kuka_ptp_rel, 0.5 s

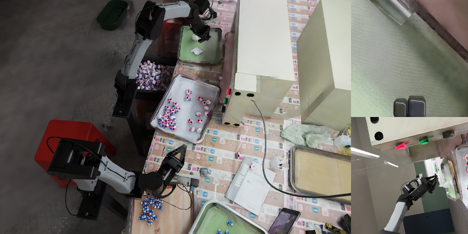R joints 2 93 25 67 -64 100, 326 -69 186, 41 91 -1, -18 7 -98, 44. L joints 54 131 111 -43 14 3, 356 654 88, 46 21 -86, 69 -69 20, 22. Camera 355 -402 974, -8 51 -86, 99 16 0

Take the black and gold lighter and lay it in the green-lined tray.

R: GRIP(44.0)
L: PTP_REL {A1 -0.58, A2 9.92, A3 9.91, A4 1.07, A5 -8.09, A6 0.98}
L: GRIP(16.1)
